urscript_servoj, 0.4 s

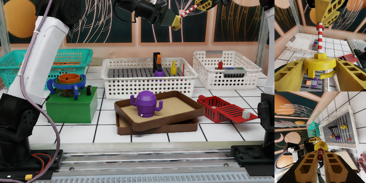R joints -2 108 118 -68 -48 36, 437 -201 315, 39 72 -56, -19 -54 -82, 10. L joints -33 126 121 -30 46 21, 423 -113 259, 8 -91 -40, -99 -12 8, 61. Camera -572 51 403, 93 -4 -37, -4 -100 0
servoj([-0.0304, 1.8792, 2.0573, -1.1810, -0.8387, 0.6231]) # right
rq_move(229) # right
servoj([-0.5722, 2.2036, 2.1161, -0.5154, 0.8063, 0.3701]) # left
rq_move(87) # left

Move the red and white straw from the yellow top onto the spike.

servoj([-0.0685, 1.9521, 2.1784, -1.3103, -0.8761, 0.5427]) # right
rq_move(247) # right
servoj([-0.5712, 2.2053, 2.1103, -0.5196, 0.8068, 0.3730]) # left
rq_move(122) # left
